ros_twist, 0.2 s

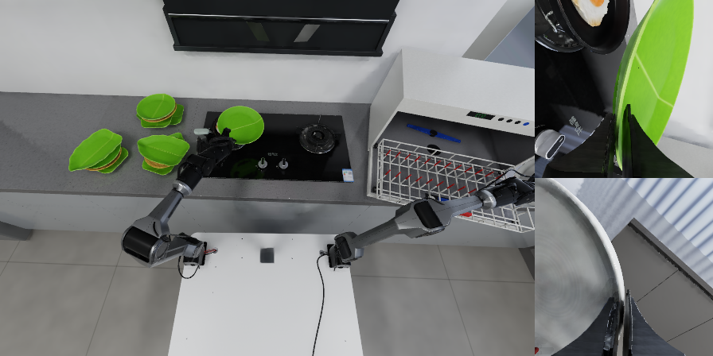R 126 -900 251, 10 -96 -26, -78 -24 58, 3. L 356 142 183, 81 -33 -49, 40 -29 87, 6. Camera -177 6 865, 48 0 -88, 1 -100 1

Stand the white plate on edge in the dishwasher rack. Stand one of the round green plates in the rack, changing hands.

right_twist: {linear: {x: 0.023, y: -0.026, z: -0.072}, angular: {x: 0.19, y: 0.23, z: -0.01}}
right_gripper: {position: 0.000}
left_twist: {linear: {x: 0.000, y: 0.000, z: 0.000}, angular: {x: 0.00, y: 0.00, z: 0.00}}
left_gripper: {position: 0.000}
